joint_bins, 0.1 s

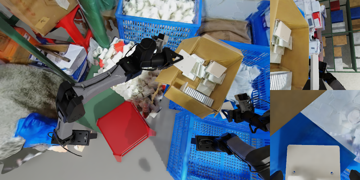R joints -53 69 27 -35 -31 -68, 192 -496 41, 53 18 -83, 32 -95 0, 91. L joints -50 126 110 5 27 -75, 358 -148 281, 21 -96 -19, -12 -22 97, 9. Camera 37 25 803, 31 3 -95, 4 -100 -2

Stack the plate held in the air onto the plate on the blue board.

130 123 146 105 126 130 255 128 128 128 128 128 128 0
